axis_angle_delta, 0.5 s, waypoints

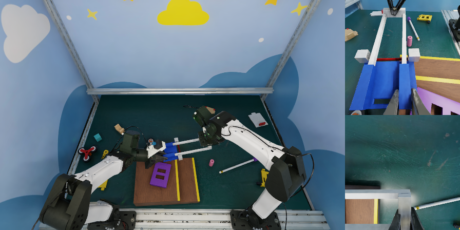R 304 -125 156, 28 -5 -96, 15 -98 10, 15. L 243 83 128, 17 -88 -45, -98 -18 -1, 15. Camera -126 36 892, 63 1 -78, 0 -100 -1

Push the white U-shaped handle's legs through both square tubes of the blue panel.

right position: -0.3 2.6 -0.5; rotation: 0.65 0.60 0.46 2.2; gripper: 0.0
left position: -0.1 -0.1 0.1; rotation: -0.41 0.38 -0.83 0.8; gripper: 0.0
